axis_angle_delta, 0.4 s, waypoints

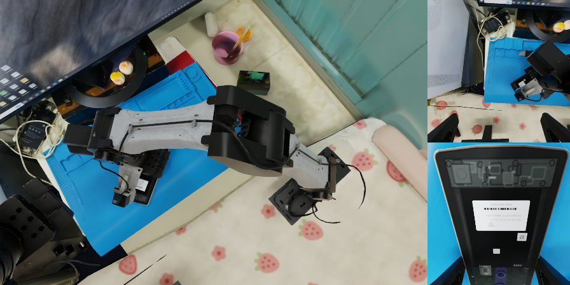R 308 31 178, -2 -2 -100, 85 53 -2, 79. L 271 190 468, 49 -2 -87, -2 -100 1, 95. Camera 97 -11 868, 20 -17 -97, -65 -76 0

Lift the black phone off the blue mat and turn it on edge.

right position: 0.0 -0.1 2.6; rotation: 0.79 -0.09 -0.61 2.3; gripper: 6.5
left position: 0.0 0.0 0.0
